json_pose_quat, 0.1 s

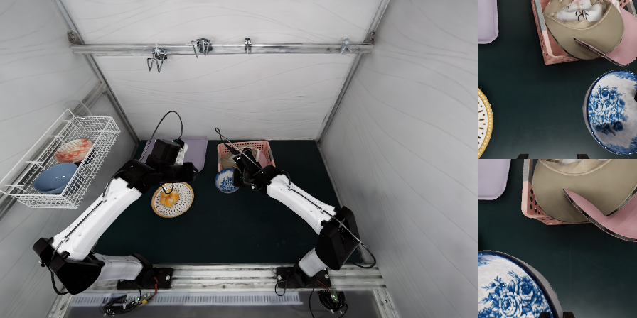R 336 -63 203, 57 27 -78, 10 -96 -26, 7. L 305 119 287, 56 -35 -75, -14 -94 32, 28. Camera -126 -53 883, 64 -1 -77, -1 -100 0
{"right": {"position": [0.336, -0.063, 0.203], "rotation": [0.141, -0.943, -0.009, -0.302], "gripper": 0.007}, "left": {"position": [0.305, 0.119, 0.287], "rotation": [0.179, 0.935, -0.018, 0.306], "gripper": 0.028}}

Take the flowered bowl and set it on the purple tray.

{"right": {"position": [0.349, -0.028, 0.234], "rotation": [0.192, -0.923, -0.043, -0.330], "gripper": 0.000}, "left": {"position": [0.306, 0.122, 0.288], "rotation": [0.173, 0.938, -0.018, 0.301], "gripper": 0.029}}
